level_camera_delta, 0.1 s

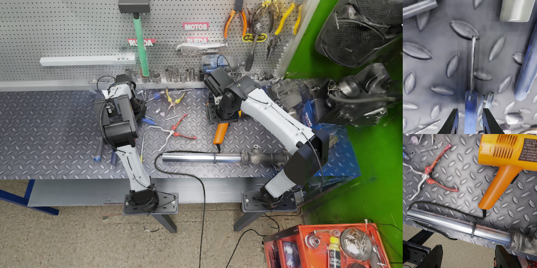R 62 734 452, -18 96 21, 97 14 20, 59. L -272 920 578, 10 98 15, 33 -18 93, 28. Camera 949, 0 88 47, 100 -1 0

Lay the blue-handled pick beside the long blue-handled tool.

R500500500500500500501 L500510501498500499499
